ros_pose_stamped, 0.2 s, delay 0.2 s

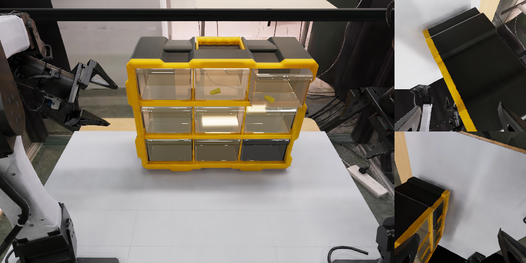R 201 -271 194, 29 26 -92, -91 -22 -35, 92. L 287 259 210, 28 -74 -61, 88 -5 47, 92. Camera -259 55 553, 79 0 -61, 1 -100 0
right_pose: {position: {x: 0.2011, y: -0.2714, z: 0.1938}, orientation: {x: -0.781, y: 0.592, z: -0.040, w: 0.194}}
right_gripper: {position: 0.0917}
left_pose: {position: {x: 0.2869, y: 0.2592, z: 0.2096}, orientation: {x: 0.714, y: 0.544, z: -0.127, w: 0.422}}
left_gripper: {position: 0.0918}

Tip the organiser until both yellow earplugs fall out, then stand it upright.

right_pose: {position: {x: 0.2856, y: -0.2402, z: 0.2115}, orientation: {x: -0.633, y: 0.606, z: 0.212, w: 0.433}}
right_gripper: {position: 0.0918}
left_pose: {position: {x: 0.2895, y: 0.2491, z: 0.2116}, orientation: {x: 0.614, y: 0.604, z: -0.219, w: 0.458}}
